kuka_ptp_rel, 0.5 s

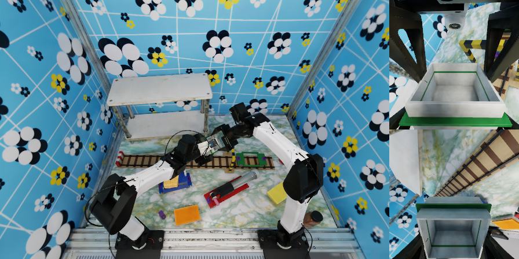R joints 25 109 102 -57 -32 84, 372 -34 206, 12 64 -76, -76 -43 -48, 74. L joints -37 89 54 9 6 37, 365 9 188, 66 -61 -44, -75 -44 -50, 93. Camera -115 62 894, 64 1 -77, 0 -100 -1

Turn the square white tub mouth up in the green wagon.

R: PTP_REL {A1 -1.04, A2 -3.19, A3 0.65, A4 -9.38, A5 4.21, A6 1.95}
R: GRIP(63.3)
L: PTP_REL {A1 -0.22, A2 -14.57, A3 -5.75, A4 -15.81, A5 -6.67, A6 -9.07}
L: GRIP(93.5)
